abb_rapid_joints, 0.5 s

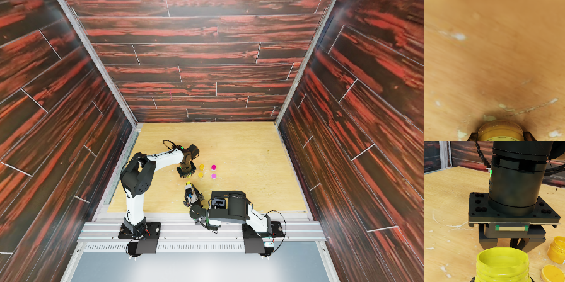R joints 82 124 37 81 61 -1, 198 65 86, 93 37 -6, 37 -92 12, 30. L joints -35 117 79 -52 0 -65, 300 93 13, -1 0 -100, 50 -87 0, 31. Camera -112 -56 884, 62 0 -79, 0 -100 0
T_ROB_R: MoveAbsJ [81.9,123.7,36.5,81.0,60.5,-1.4], vmax, fine, tool0;
T_ROB_R: g_MoveTo 29.9;
T_ROB_L: MoveAbsJ [-35.3,116.6,78.5,-51.9,0.2,-65.2], vmax, fine, tool0;
T_ROB_L: g_MoveTo 30.9;

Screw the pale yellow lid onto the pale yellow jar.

T_ROB_R: g_MoveTo 17.7;
T_ROB_L: MoveAbsJ [-33.8,115.2,93.2,-72.4,5.2,-74.7], vmax, fine, tool0;
T_ROB_L: g_MoveTo 17.6;
